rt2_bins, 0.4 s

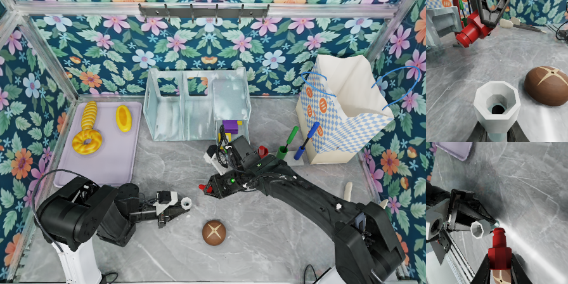R 279 -3 120, 2 64 -77, 47 -69 -56, 23. L 253 76 44, 19 -96 -22, -98 -19 0, 21. Camera -5 -2 853, 53 -1 -85, 0 -100 1

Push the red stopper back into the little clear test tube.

0 123 140 144 99 184 69 221 128 128 128 128 128 128 226
